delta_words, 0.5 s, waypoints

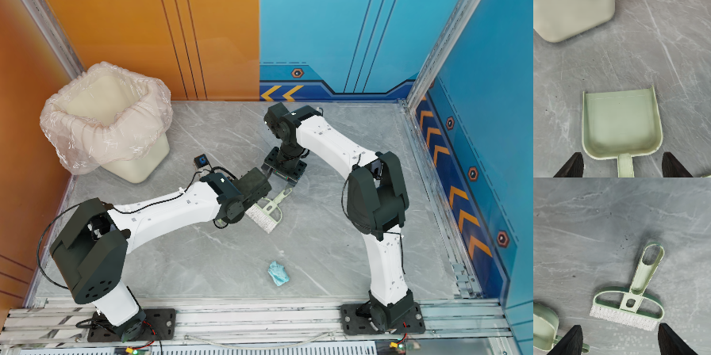R 47 762 469, -19 98 -6, 86 14 -50, 58. L -136 724 407, -40 68 61, 85 2 53, 59. Camera 851, 2 85 53, 100 -2 0

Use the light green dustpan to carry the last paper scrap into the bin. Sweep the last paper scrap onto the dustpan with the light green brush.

R left 3 down 20 near 21 tipnear 11 cw 9 open 1 L right 18 down 48 near 22 tipaway 4 ccw 5 tipleft 2 close 1
